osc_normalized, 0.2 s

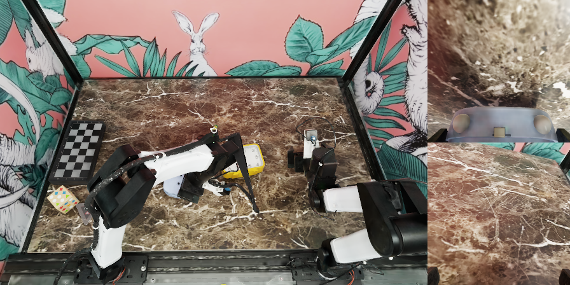R 360 -305 67, 90 -13 -42, -4 -98 22, 96. L 243 96 44, 11 38 -92, -97 25 -1, 90. Camera -83 20 836, 52 -1 -85, -1 -100 0

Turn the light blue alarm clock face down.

[0.000, 0.000, 0.000, 0.000, 0.000, 0.000, -1.00, -0.008, 0.014, -0.028, 0.021, 0.006, 0.011, -0.46]
